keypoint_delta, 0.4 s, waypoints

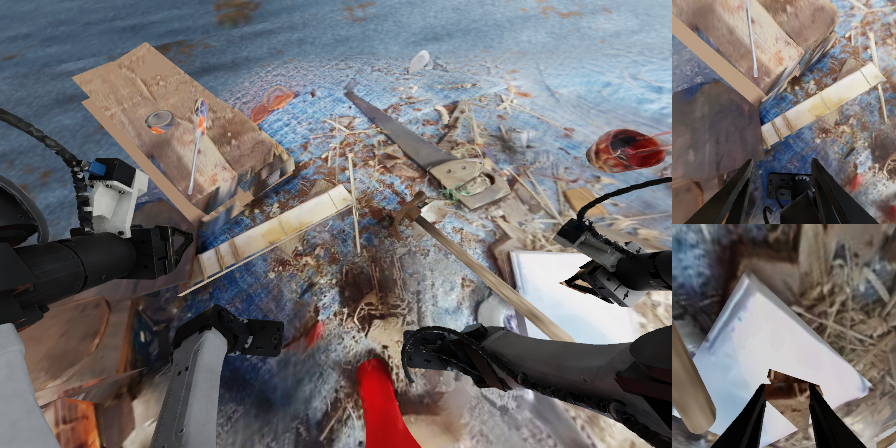R 479 481 73, 3 100 9, 80 -8 60, 43. L -278 339 113, 0 86 51, 100 1 -2, 59. Camera 554, -3 93 37, 100 3 0

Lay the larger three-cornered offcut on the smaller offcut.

R499507500534497525469503477 L501500500504501500495501500
